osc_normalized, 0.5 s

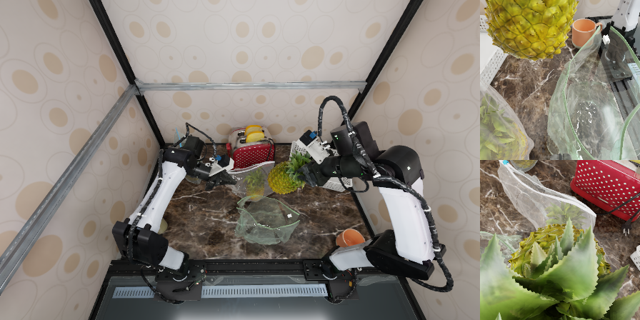R 220 -140 424, 48 46 -75, 68 -73 -2, 55. L 237 87 325, -9 -89 -45, -99 12 -3, 0. Camera -126 65 886, 64 -1 -77, -1 -100 0

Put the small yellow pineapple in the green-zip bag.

[-0.003, 0.007, 0.004, 0.001, 0.000, 0.008, 0.68, 0.319, 0.005, 0.061, 0.161, -0.019, 0.153, 1.00]
